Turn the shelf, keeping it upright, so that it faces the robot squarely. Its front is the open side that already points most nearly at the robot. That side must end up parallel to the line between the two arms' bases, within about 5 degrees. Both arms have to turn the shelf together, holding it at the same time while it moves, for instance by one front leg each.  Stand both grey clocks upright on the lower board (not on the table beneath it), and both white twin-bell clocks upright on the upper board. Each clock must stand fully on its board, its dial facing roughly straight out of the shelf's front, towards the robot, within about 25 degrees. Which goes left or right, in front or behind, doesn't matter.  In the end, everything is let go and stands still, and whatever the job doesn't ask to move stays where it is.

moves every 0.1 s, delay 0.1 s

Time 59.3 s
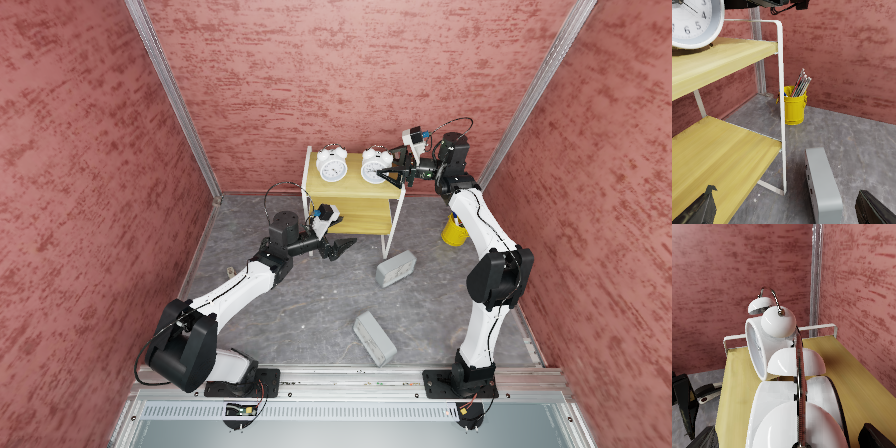C551 R529621405402505521521503598076 L509654368589512543543501410079

R524489488 L513526500503495496500
R530487486 L517535497503495496500
R522487487 L513528498502496497500
R517488487 L511525498502495496500
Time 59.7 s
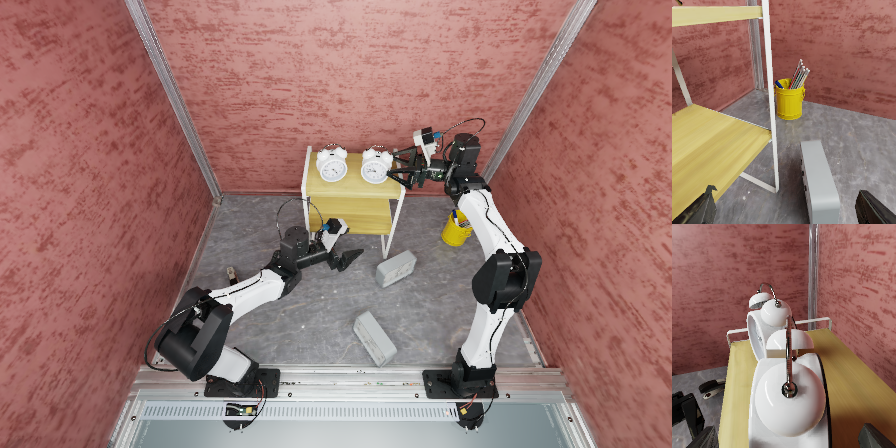C551 R537621404402505522522504598076 L514665366589511545545500411079

R516491488 L511522497503494495500
R519492489 L514531494502494495500
R515492491 L512527495500496496500
R513491493 L509525496500495496500
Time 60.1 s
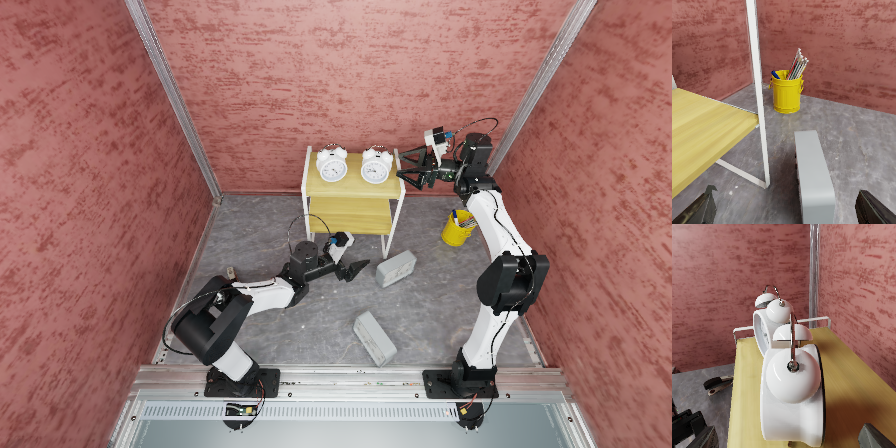C551 R542619403402505521521504598076 L519675364588510546547499412079

R507491492503501499500 L509523496501495495500
R507490493503501499500 L512531492500495495500
R505489493504501499500 L509528492499496496500
R502488493504501499500 L506522494499496496500
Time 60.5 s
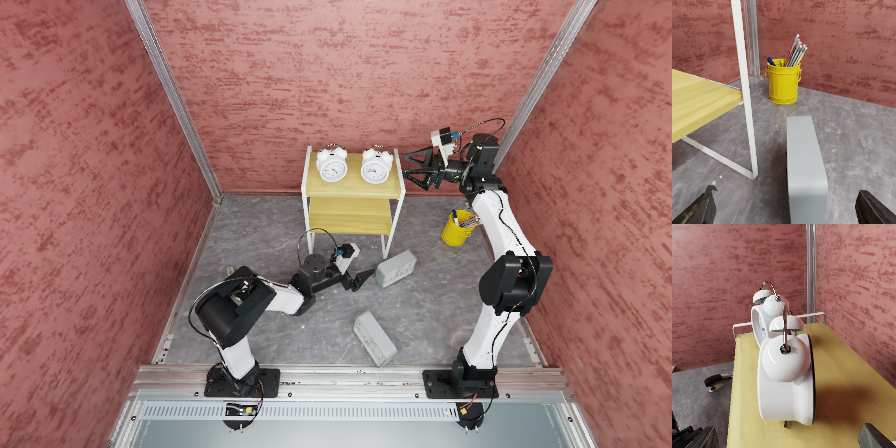C551 R546620402402505521521506598076 L524685361587510548548497413079

R501487493505501499500 L503513496500495496500
R500487493505501499500 L504515495499496497500
R500486493505501499500 L503518493498497498500
R500485493505501500500 L501516495498497498500
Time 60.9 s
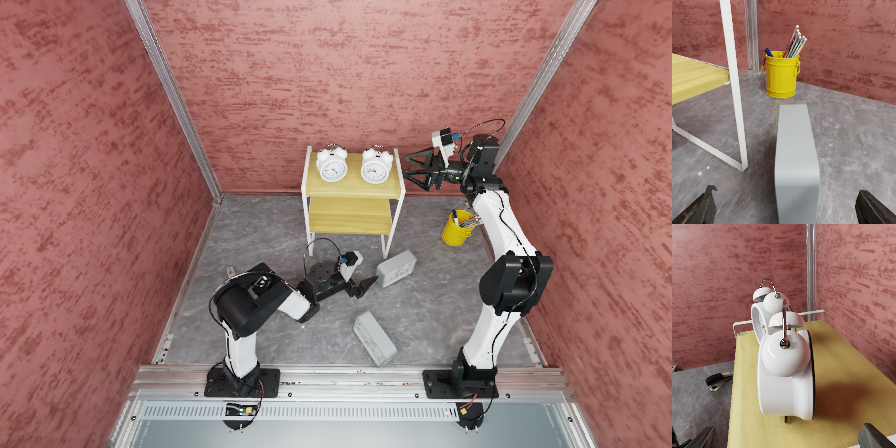C551 R546621402402506521521506597076 L527691360586509550550495414079

R500485494505501500500 L499514496498498499500
R500485494505501500500 L499512496
R500487494504501499500 L499512495498499500500
R500488494504501499500 L499514495
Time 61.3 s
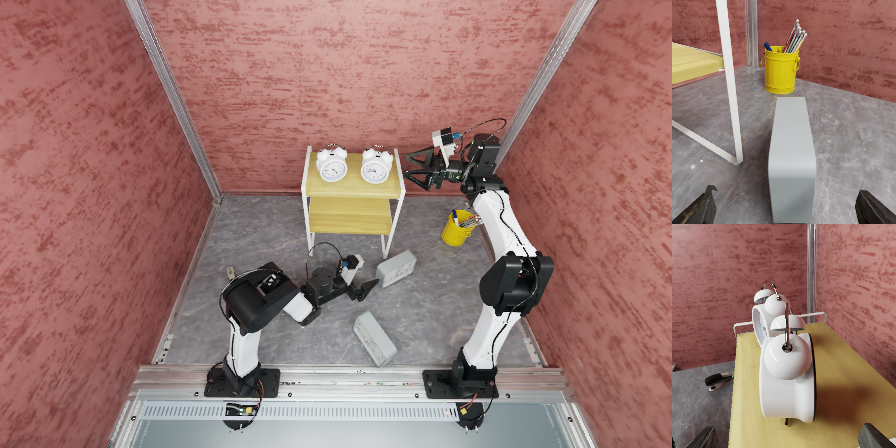C551 R546620402402505521521505598076 L528694359586509550551493414079

R500488494504501499500 L499515494497499501500
R500487495505501500500 L499515494497499501500
R500487495505501500500 L499512495498499501500
R500487495505501500500 L498510496
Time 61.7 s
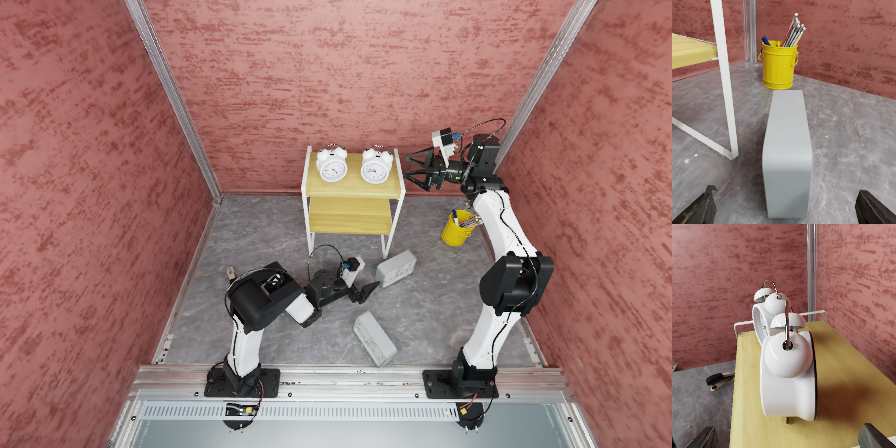C551 R546620402402506521521506598076 L528696358586510550550492414079

R500488495504501500500 L497508497
R500489495503501500500 L497507497
R500489495503501499500 L497508497
R500490495503501499500 L497508497
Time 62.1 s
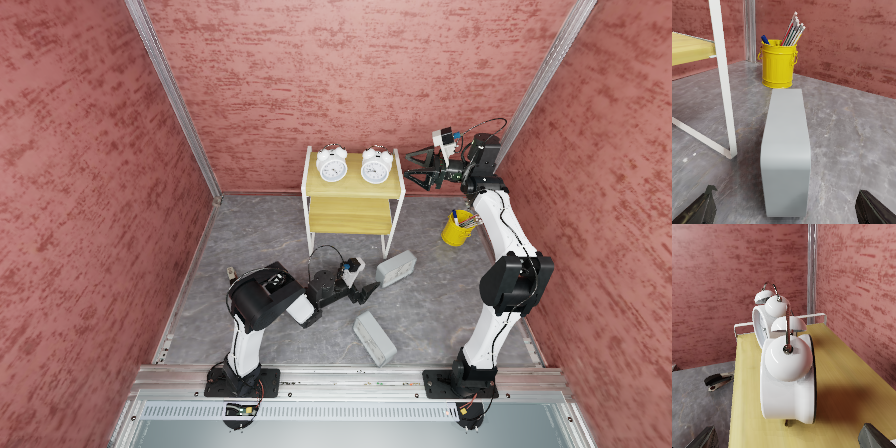C551 R546620402402505521521505598076 L529696358586510550551492414079

R500490495503501499500 L497508497
R500489495504501500500 L497508497
R500488495504501500500 L497508497
R500488496505501500500 L497507497
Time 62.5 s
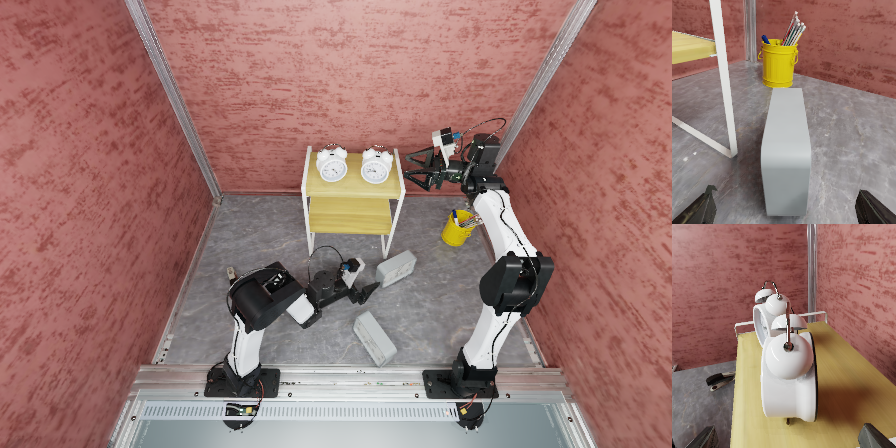C551 R546620402402506521521505598076 L528697358586510550551492414079

R500489495504501500500 L498504499
R500490495503501499500
R500491495503501499500
R500491495503501500500
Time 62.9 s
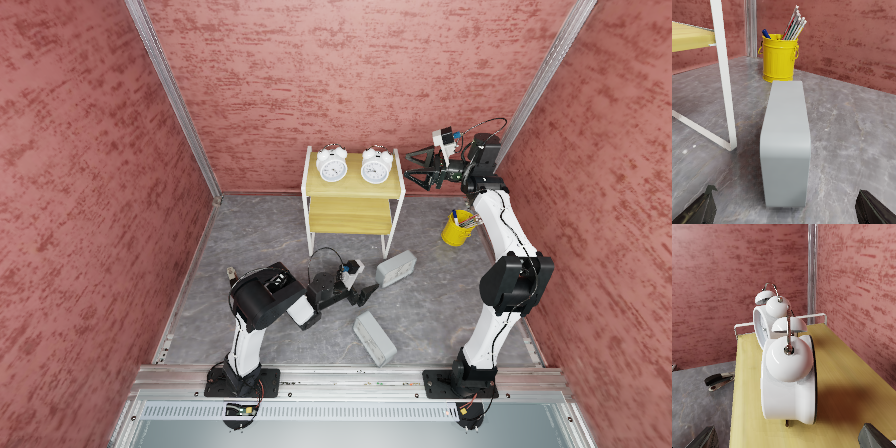C551 R546620402402505521521505598076 L528698357586511550551492414079

R500489496504501500500
R500489496504501500500
R500489495503501499500
R500490495503501499500
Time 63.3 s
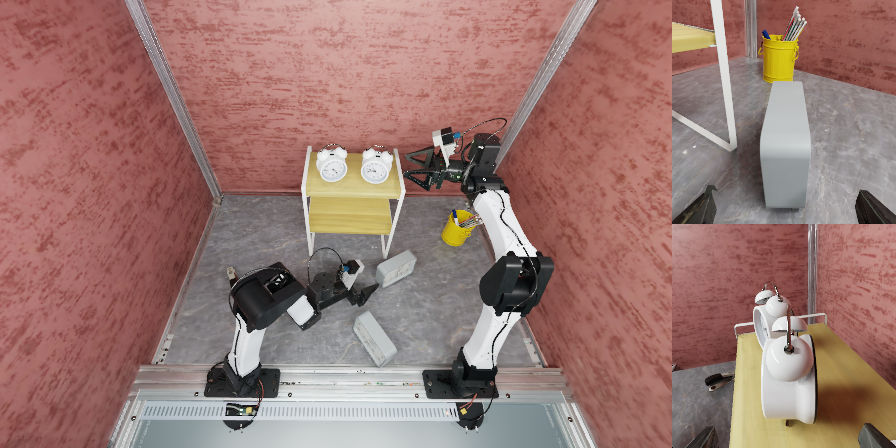C551 R546619402402505521521505598076 L528698357586511550551492414079

R500490495503501500500
R500489496504501500500
R500489496504502500500
R500490496504502500500
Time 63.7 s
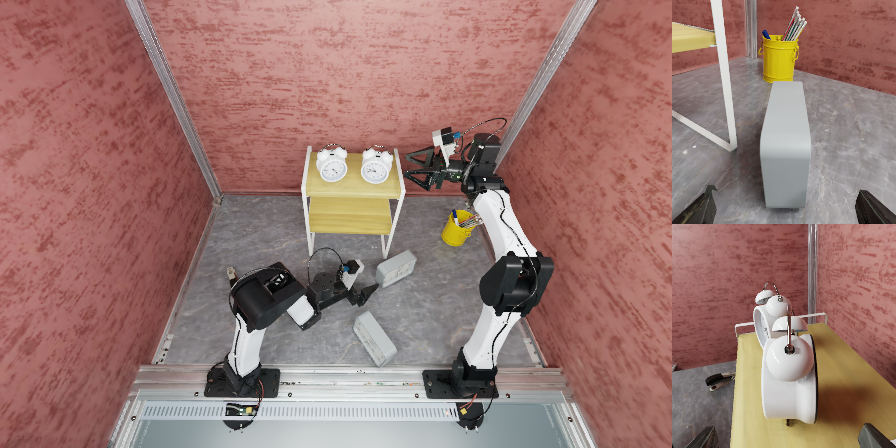C551 R546619402402505521521505598076 L528698357586511550551492415079

R500491496503501499500
R500490496503501499500
R500490496503502499500
R500490497504501500500
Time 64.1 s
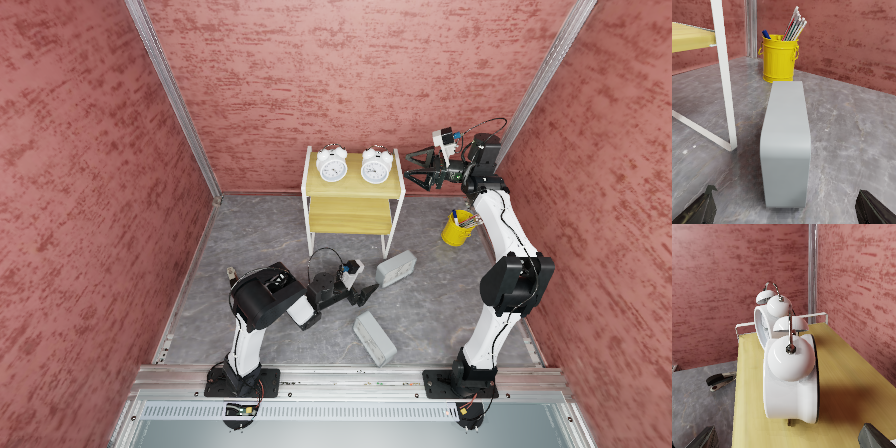C551 R546619401402506521521505598076 L528698357586511550551492415079

R500491497504502500500
R500491497504502500500
R500492497503501499500
R500490497503501499500
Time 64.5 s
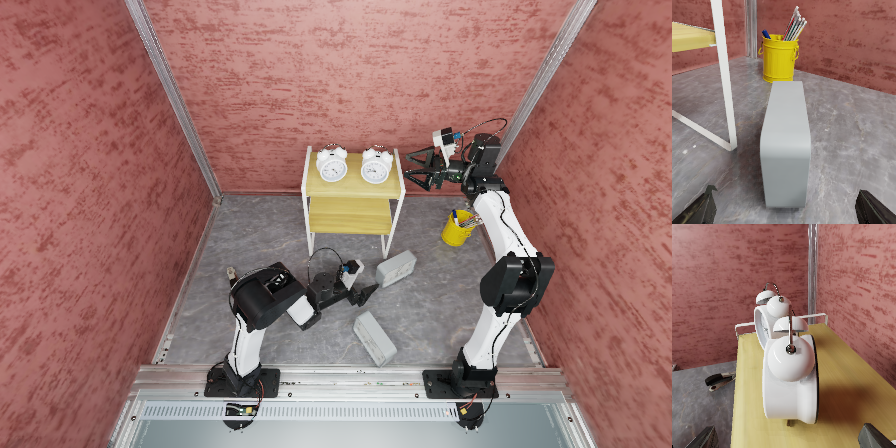C551 R546619402402505521521505598076 L528698357586511550551492415079

R500490496503501499500
R500491497503502500500
R500492498503502500500
R500492498504502500500
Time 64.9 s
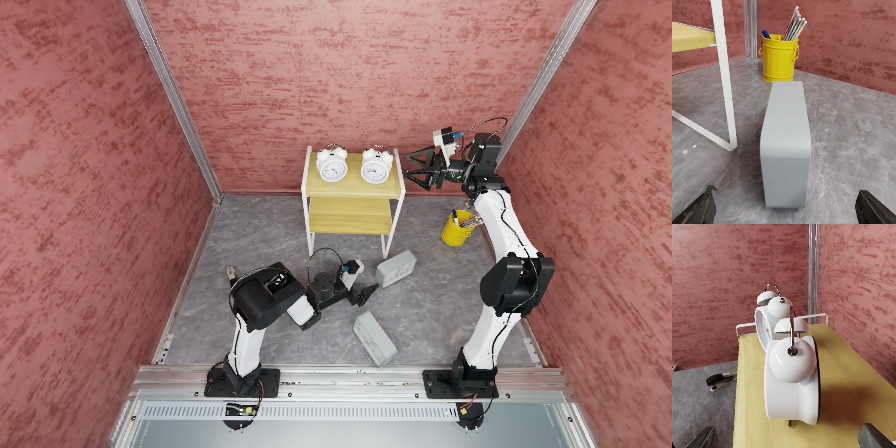C551 R546619401402505521521505598076 L528698357586511550551492415079

R500491497503501500500
R500491497503501499500
R500492497503501499500
R500491497503502499500
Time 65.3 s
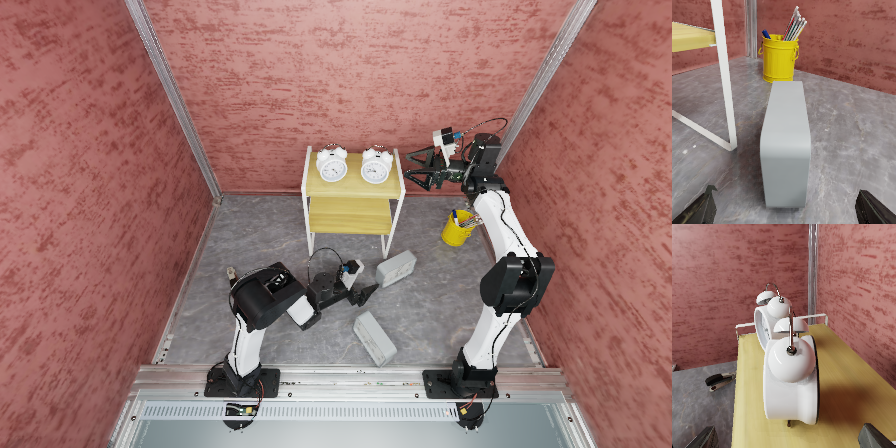C551 R546619401402505521521505598076 L528698357586511550551492415079

R500491498503502500500
R500491498503502500500
R500491498504502500500
R500492498503502499500
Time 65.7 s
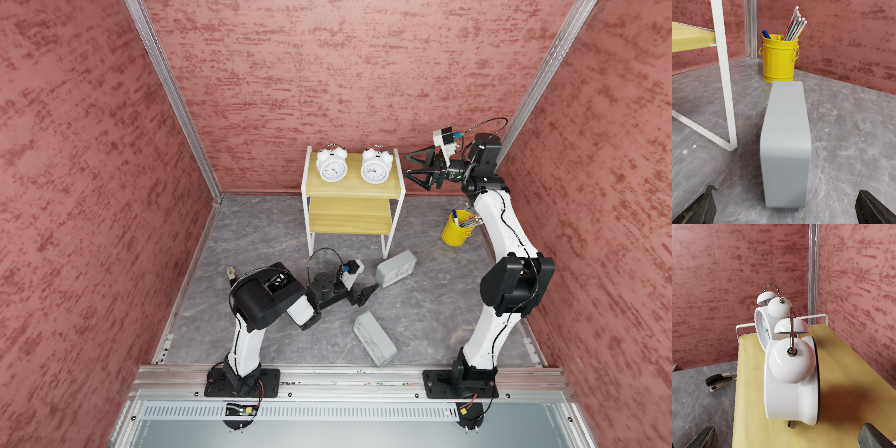C551 R546619401402505521521504598076 L528698357586511550551492415079

R500493497503501499500
R500492497
R500491497503501500500
R500490497504502500500
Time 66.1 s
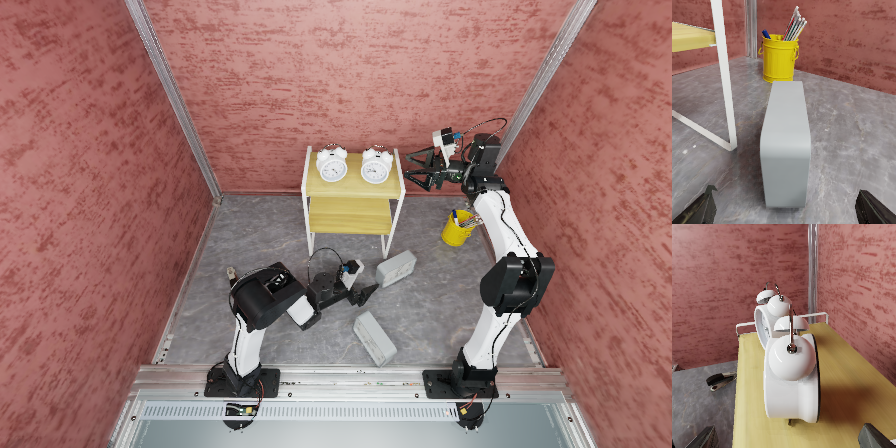C551 R546619401402506521521505598076 L528698357586511550551492415079

R500490497504502500500
R500491497503501499500
R500491497503501499500
R500490497503501499500
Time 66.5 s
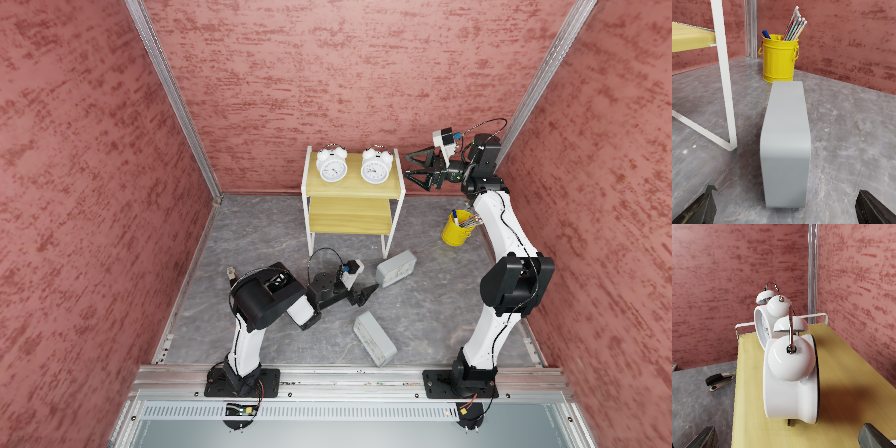C551 R546619401402505521521505598076 L528698357586511550551492415079

R500491498504502500500
R500492498503502500500
R500492498504502500500
R500491498503502500500
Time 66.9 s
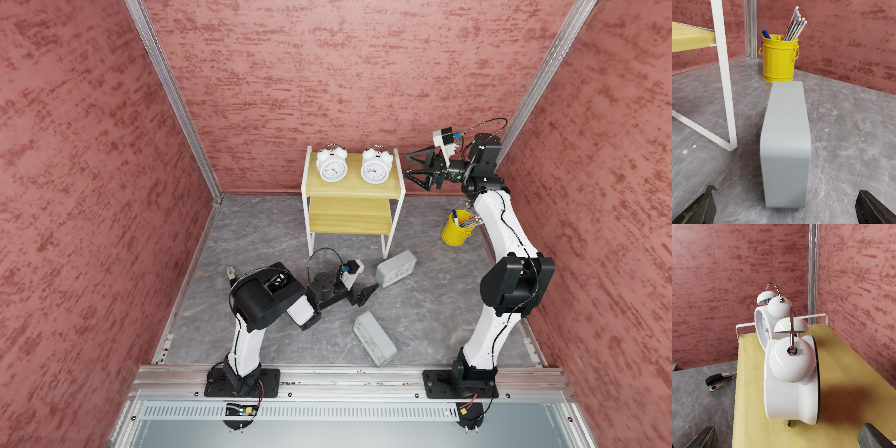C551 R546619401402505521521504598076 L528698357586511550551492415079

R500491497503502499500
R500491497503501499500
R500491497503502499500 L506502503499501501500
R500490497504502500500 L512505506
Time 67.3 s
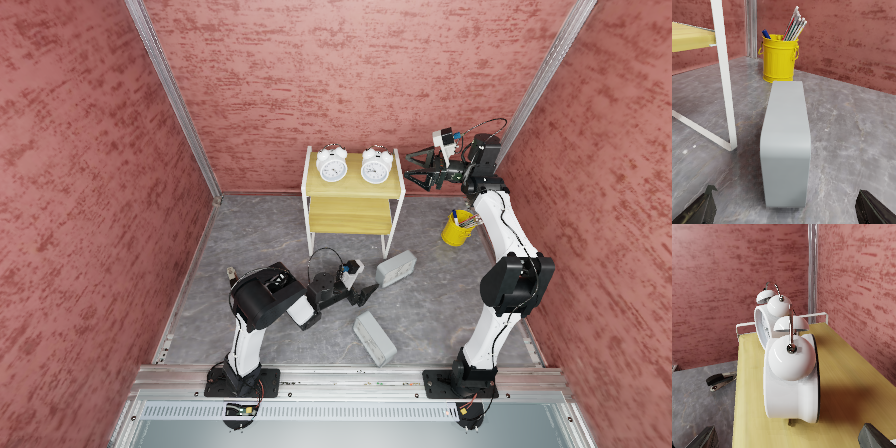C551 R546619401402505521521505598076 L528698357586511550551492415079

R500490498504501500500 L524509514
R500490498504502500500 L533512520499502501500
R500491497503502499500 L536512519
R500491497503501499500 L534512517
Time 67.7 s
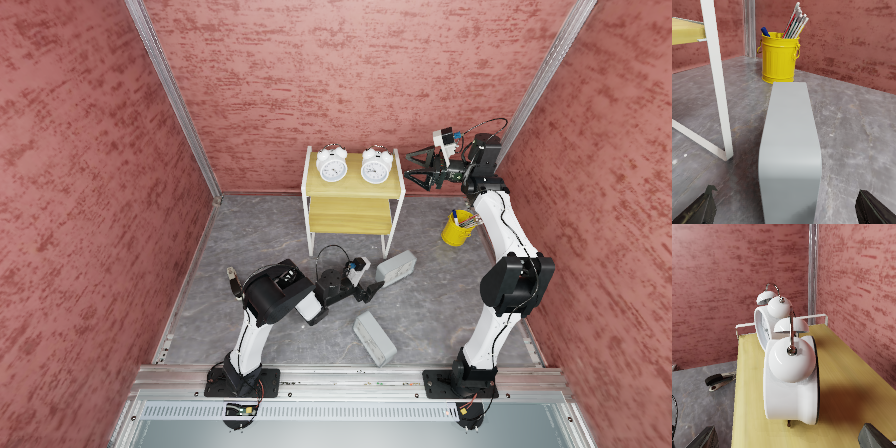C551 R546619401402505521521504598076 L534701362586511550551492414079

R500491497 L527509512
R500490497503502500500 L522507509499501501500
R500491498504502500500 L513504505
R500491498504501500500 L507503503
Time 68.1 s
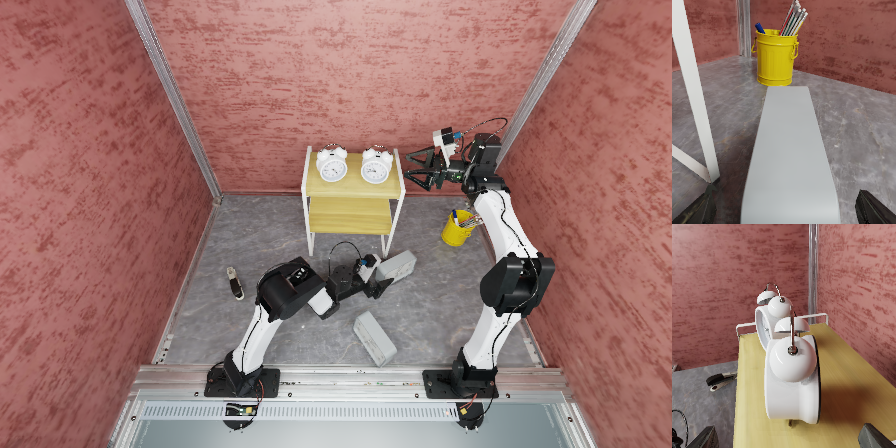C551 R546619401402505521521505598076 L542704366587511548549492413079

R500491498503502499500 L504502501499500501460
R500491497503502499500 L504501501500500500460
R500491497503502499500 L504501501500500500460
R500490498504501500500 L504501501500500500460
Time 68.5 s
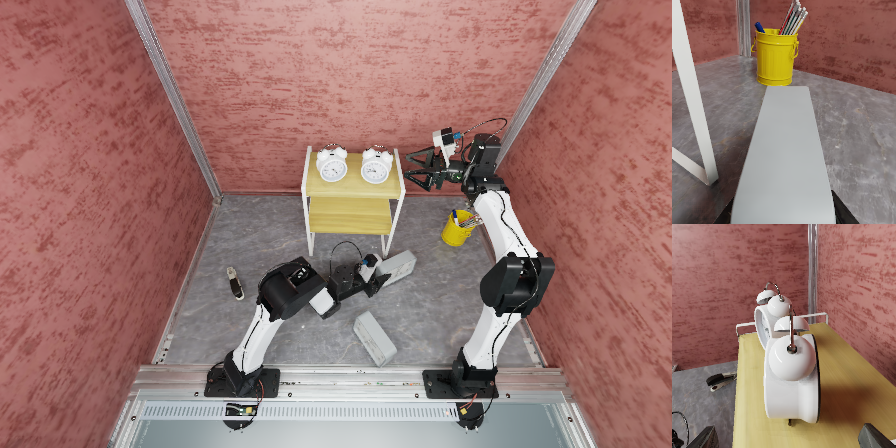C551 R546619401402505521521505598076 L543704366587511548549492413042

R500490498504502500500 L504501501499500501460
R500490498504502499500 L504501501499500501460
R500491497503501499500 L503497501
R500491497503501499500 L503493501498500503490
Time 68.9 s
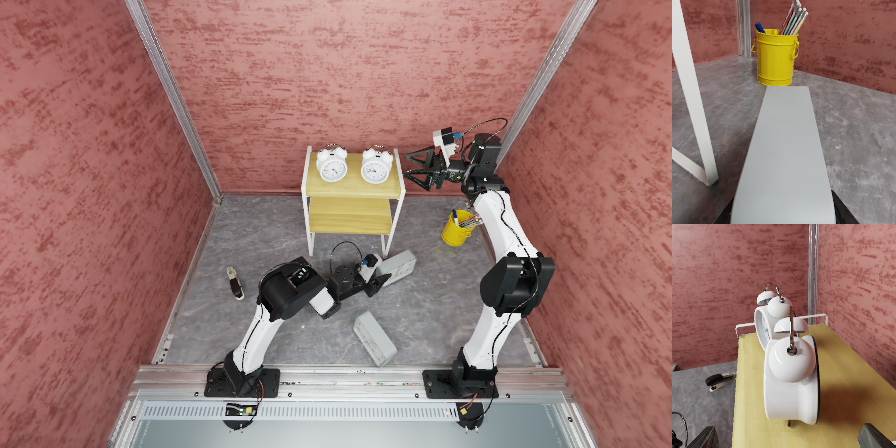C551 R546619401402505521521505598076 L543704366587511549550492414042

R500490498504502500500 L503481500497501503490
R500491498504502500500 L503469499497502503490
R500491498504501500500 L490456496499503504490
R500491498503501499500 L478445496503505503490
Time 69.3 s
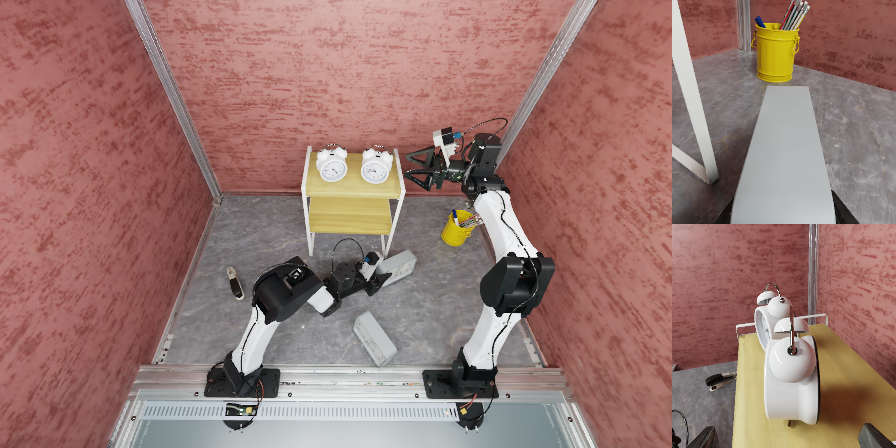C551 R546619401402505521521504598076 L543702366586516548550490414042

R500491497503502499500 L467445494506506501490
R500491497503502499500 L459453496507507500490
R500492498503502500500 L457465495507507501490
R500492498503502500500 L473477492506507501490
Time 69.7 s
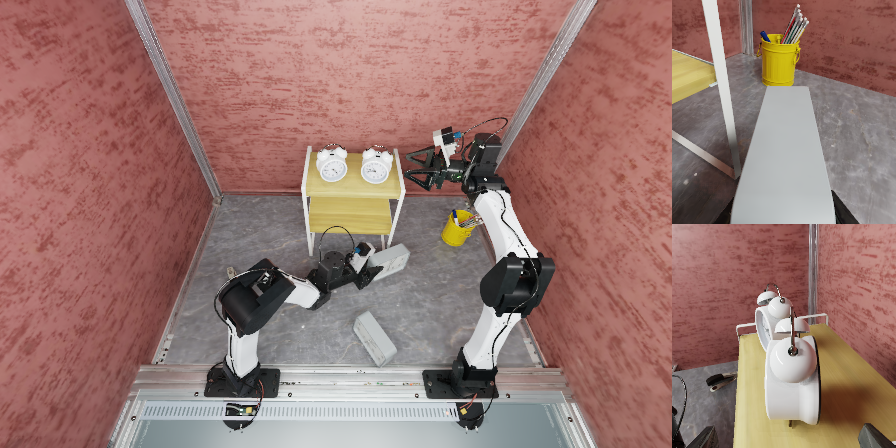C551 R546619401402505521521505598076 L532691365587519546548492413042

R500492498503502500500 L475476490506507500490
R500492498503501499500 L471473490507508499490
R500492498503502499500 L462469489507508499490
R500492498503502499500 L471468494508506497490
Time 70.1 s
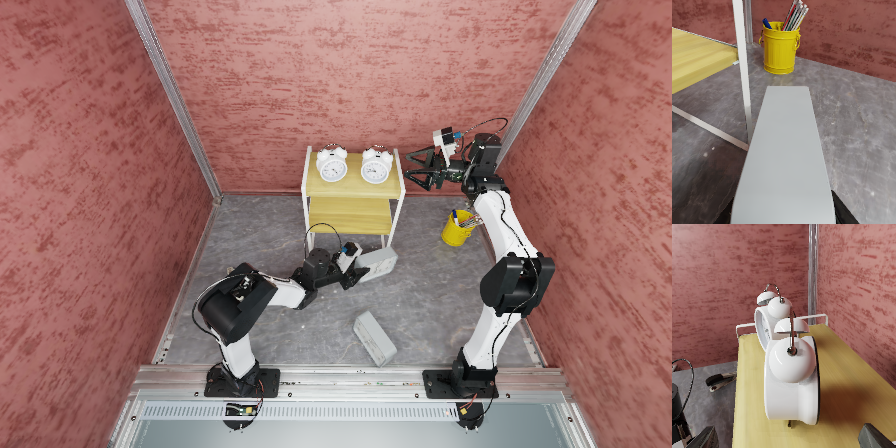C551 R546619401402505521521505598076 L521691364587524543546492412042

R500492498503502500500 L473469493508506497490
R500491498504501500500 L472473490507507498490
R500492498504502499500 L464474487506508498490
R500492498503501499500 L472474492507506498490
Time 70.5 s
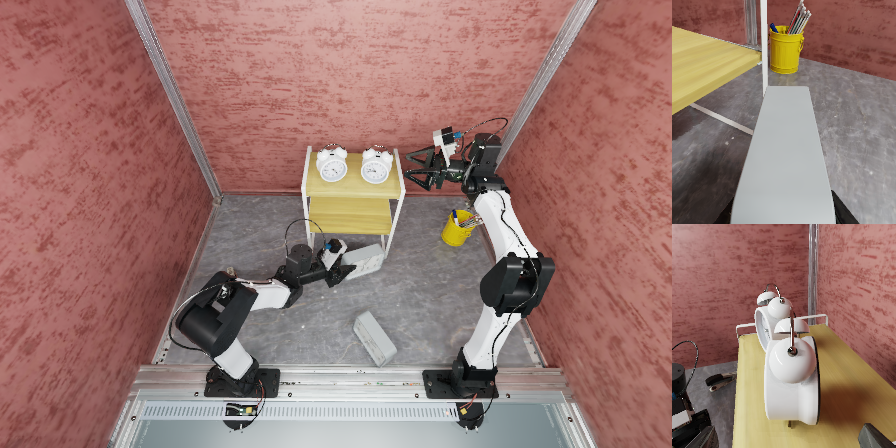C551 R546619401402505521521504598076 L510687364587523543545493411042

R500493498 L473473491507506498490
R500491498503502500500 L471475490506507498490
R500492498503502500500 L463474488505507498490
R500492498504502500500 L472477491506505498490
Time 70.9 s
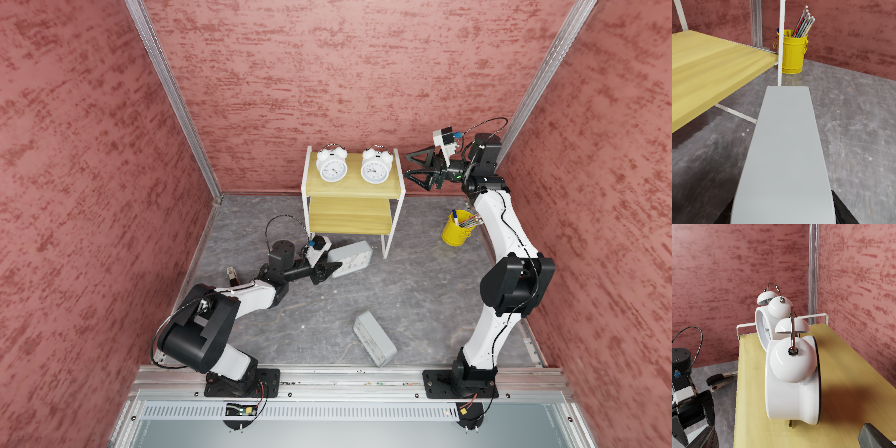C551 R546619401402505521521505598076 L499683364588522543545493411042

R500492498503502499500 L475478488505506498490
R500492498503502499500 L472480487505506498490
R500491497503502499500 L464479486504506498490
R500490498504501500500 L472480489506505498490
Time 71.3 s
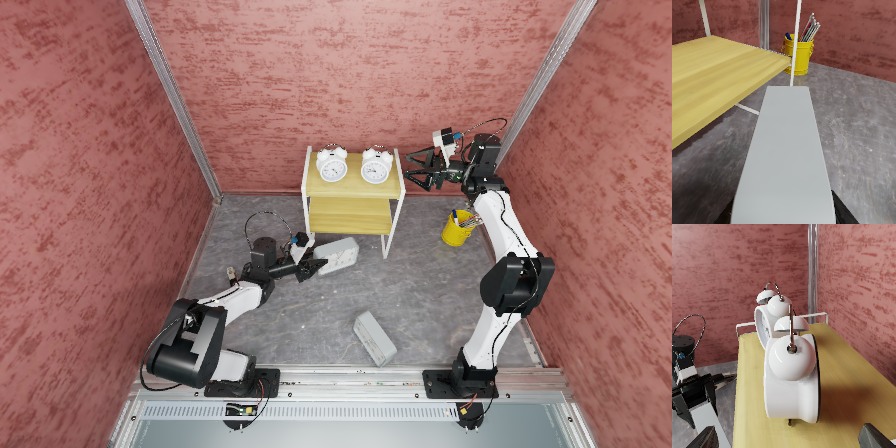C551 R546619401402505521521505598076 L488679365587521544546493412042

R500489498504502500500 L475480487506506498490
R500489498504502499500 L473481486505506497490
R500491497503501499500 L464479486505505497490
R500491497503501499500 L474480488506504498490
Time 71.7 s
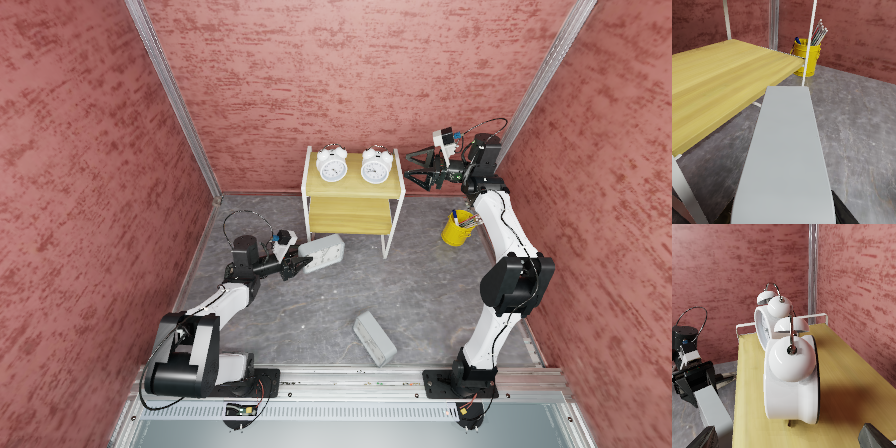C551 R546619401402505521521505598076 L476677365586519547549492413042

R500491498504502500500 L477480487506505497490
R500491498504502500500 L474478489507505497490
R500491498504502500500 L465475491507503496490
R500491498503501499500 L474475492508503497490
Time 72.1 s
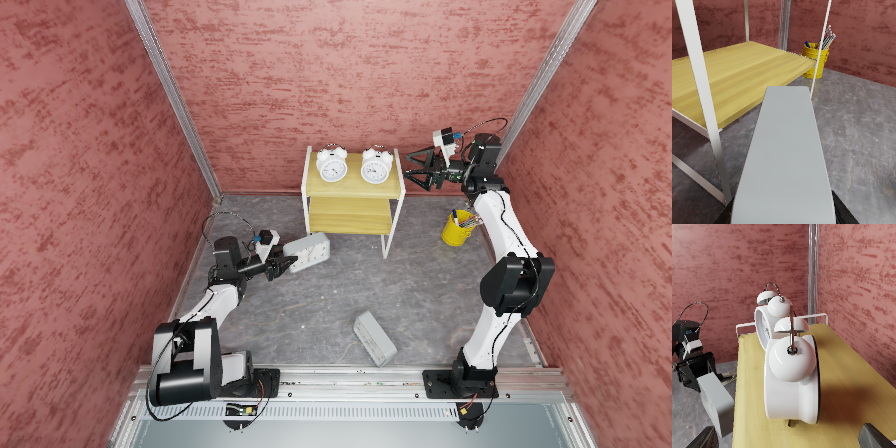C551 R546619401402505521521504598076 L465676364585517550552490415042

R500491497503501499500 L478472494509504497490
R500491497503502499500 L476470497509504497490
R500492498503502500500 L467468502508502497490
R500492499503502500500 L474473502507502498490
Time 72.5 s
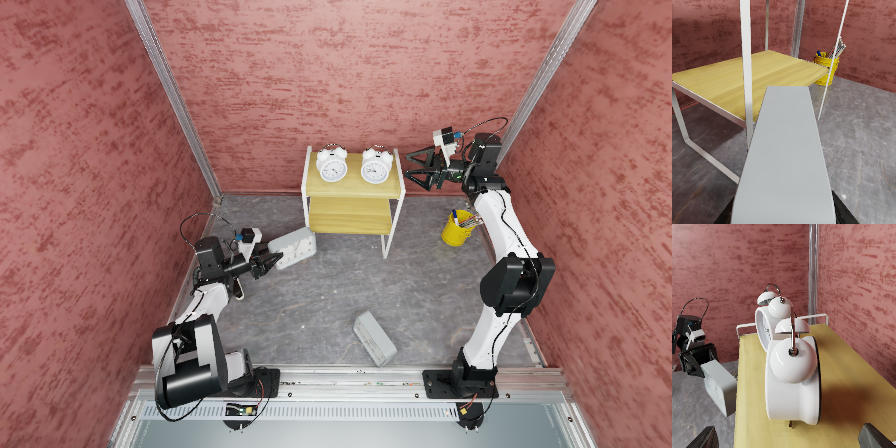C551 R546619401402505521521505598076 L455672366583513554555491417042

R500493498503502500500 L481476508505504498490
R500493498503502499500 L484477513504505498490
R500493498 L479474522504504498490
R500492498503501499500 L483476516504503499490
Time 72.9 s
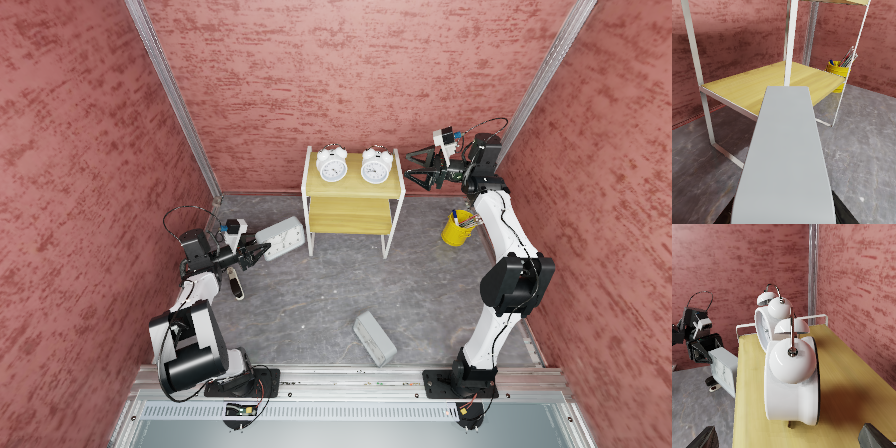C551 R546619401402505521521505598076 L446668372582511557558491419042

R500491498503501500500 L490477519503505499490
R500491498504502500500 L496478524502506499490
R500491498504502500500 L497478533501507499490
R500492498503502499500 L500481522502506500490
